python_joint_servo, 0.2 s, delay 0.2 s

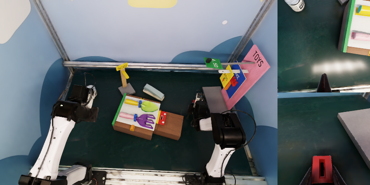R joints 2 113 41 40 10 5, 458 -317 16, 84 -14 -53, -16 -99 0, 28. L joints -6 70 78 -76 0 -2, 250 274 235, 37 -3 -93, -9 -100 -1, 0. Camera -100 17 963, 56 4 -83, 4 -100 -1
right.servo_j([0.032, 1.974, 0.715, 0.702, 0.171, 0.090])
right.gripper.move(0.028)
left.servo_j([-0.105, 1.216, 1.369, -1.327, -0.008, -0.033])
left.gripper.move(0.000)

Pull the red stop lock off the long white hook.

right.servo_j([0.032, 1.977, 0.714, 0.702, 0.171, 0.090])
right.gripper.move(0.020)
